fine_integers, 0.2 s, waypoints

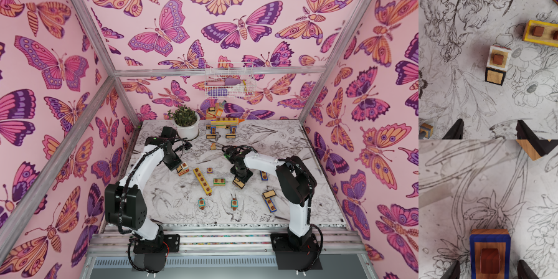R 315 -108 17, 15 -13 -98, -71 -70 -1, 53. L 332 243 147, 25 -4 -97, -75 -64 -17, 48. Camera -121 59 908, 62 1 -79, -1 -100 -2
31536,-10816,1655,28231,-11822,2900,5267,33159,24308,14688,-27537,13056,-3742,4812

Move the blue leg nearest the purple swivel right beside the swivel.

31536,-10816,1655,28231,-11822,2900,1318,33175,24292,14690,-27535,13079,-3743,4942
